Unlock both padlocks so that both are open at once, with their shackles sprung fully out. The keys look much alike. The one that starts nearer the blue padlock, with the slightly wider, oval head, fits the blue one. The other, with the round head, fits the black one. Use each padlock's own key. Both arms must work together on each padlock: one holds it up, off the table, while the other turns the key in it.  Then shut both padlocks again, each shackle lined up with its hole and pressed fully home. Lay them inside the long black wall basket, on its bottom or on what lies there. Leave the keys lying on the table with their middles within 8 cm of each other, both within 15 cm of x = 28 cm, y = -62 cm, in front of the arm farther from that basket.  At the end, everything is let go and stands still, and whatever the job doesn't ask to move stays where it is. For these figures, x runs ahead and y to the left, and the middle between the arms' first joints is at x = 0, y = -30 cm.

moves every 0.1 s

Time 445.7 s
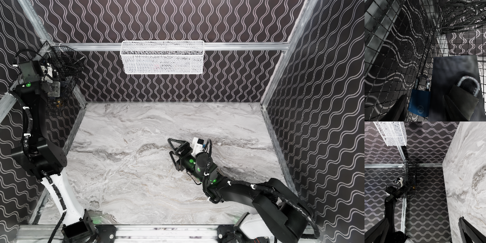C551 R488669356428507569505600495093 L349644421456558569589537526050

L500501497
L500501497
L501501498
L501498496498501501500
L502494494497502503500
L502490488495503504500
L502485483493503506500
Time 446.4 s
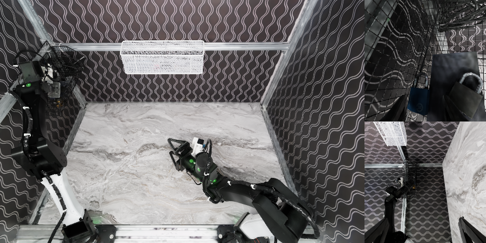C551 R488669356428507569505600495093 L349645420457560567589538524050

L503479478493503506500
L505477476493502506500
L509478474494501504500
L513476472495501503500
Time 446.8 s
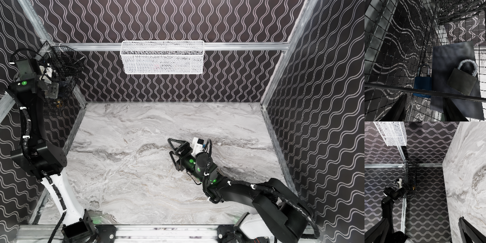C551 R488669356428507569505600495093 L350643415456564563589542520050

L517470470499500501500
L522463470502500500500
L528459470505500498500
L531463469507499495500
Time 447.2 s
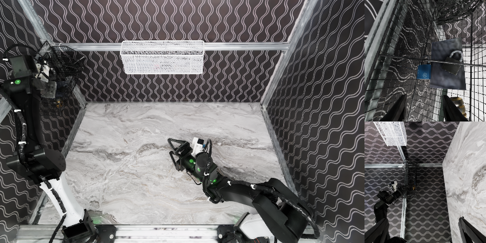C551 R488669356428507569505600495093 L356633407457563565589541520050

L534468468508497491500
L536471467510496488500
L540468466514494485500
L544467464516493482500
